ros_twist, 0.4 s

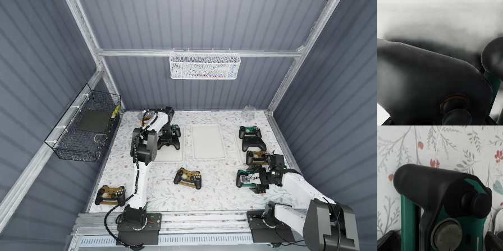R 190 -262 33, 29 38 -88, 95 1 32, 94. L 453 201 35, 0 0 -100, 100 -1 0, 75. Camera -118 78 867, 64 -1 -77, -2 -100 0

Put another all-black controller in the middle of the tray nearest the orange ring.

right_twist: {linear: {x: 0.000, y: 0.000, z: 0.000}, angular: {x: -0.01, y: 0.00, z: 0.00}}
right_gripper: {position: 0.054}
left_twist: {linear: {x: 0.000, y: -0.002, z: 0.000}, angular: {x: 0.00, y: -0.02, z: -0.02}}
left_gripper: {position: 0.087}
